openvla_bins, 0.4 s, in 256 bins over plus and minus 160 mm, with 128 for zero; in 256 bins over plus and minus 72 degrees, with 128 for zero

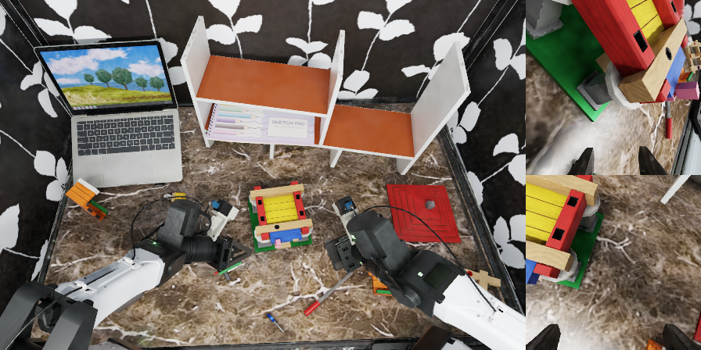R 185 134 720, -18 -15 97, 91 -41 11, 85. L -49 179 764, 79 16 60, 59 8 -80, 38. Camera 818, 1 -49 -87

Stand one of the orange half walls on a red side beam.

173 143 140 108 139 148 227 128 128 128 128 128 128 101
